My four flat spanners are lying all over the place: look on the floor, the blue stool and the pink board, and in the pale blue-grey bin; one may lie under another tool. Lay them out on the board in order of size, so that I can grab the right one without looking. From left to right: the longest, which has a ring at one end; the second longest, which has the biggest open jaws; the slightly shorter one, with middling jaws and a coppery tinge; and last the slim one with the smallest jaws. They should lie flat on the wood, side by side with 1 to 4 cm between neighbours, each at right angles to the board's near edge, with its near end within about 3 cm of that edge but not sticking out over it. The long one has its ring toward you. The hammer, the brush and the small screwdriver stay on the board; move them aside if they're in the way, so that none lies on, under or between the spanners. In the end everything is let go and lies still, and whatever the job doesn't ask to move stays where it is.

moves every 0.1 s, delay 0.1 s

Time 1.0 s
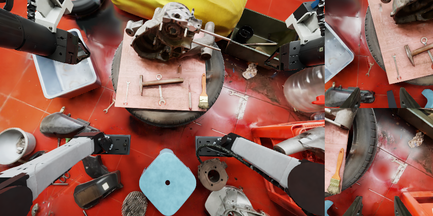C578 R585591309498594535599497515043 L439580308510590542596503471052

R512529508500486498500 L520509505504513501500
R516538507498485498500 L525515504503516501500
R511530505498488500500 L518510503503512500500
R511529506499488499500 L517510504504512500500
R512529507500486499500 L520510504504514500500
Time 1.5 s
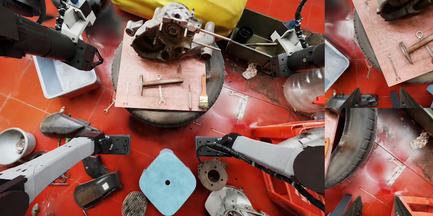C578 R591603310496595531596495528043 L445587309514590540591505458052

R515538505498485499500 L526515503503517500500
R511530503498489500500 L520509503503513499500
R510531504498488499500 L520510504503513499500
R511531505498487499500 L521513505503514499500
R515540504497486499500 L526519504501517500500
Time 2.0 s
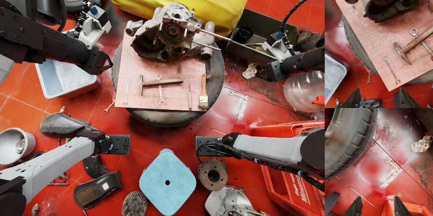C578 R596615312495596527591493541043 L452592309518590539584507446052

R511532501497489500500 L520514504501513499500
R511532500497488499500 L521514505501513499500
R513532502497487498500 L522515504502514499500
R516541501496486498500 L527520503501516500500
R511533498496490499500 L520515502500513499500
